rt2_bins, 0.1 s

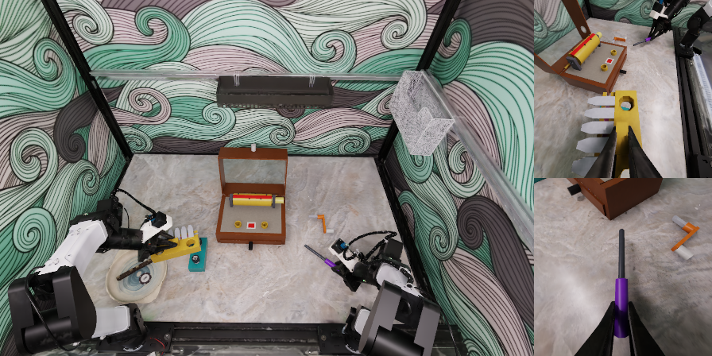R 199 -281 42, 45 53 -72, 76 -65 0, 15. L 223 221 154, 23 -79 -57, -96 -29 1, 14. Camera -172 -52 900, 66 0 -75, 0 -100 1

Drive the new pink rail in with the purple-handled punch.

0 128 128 128 128 128 128 255 128 128 128 128 128 128 255
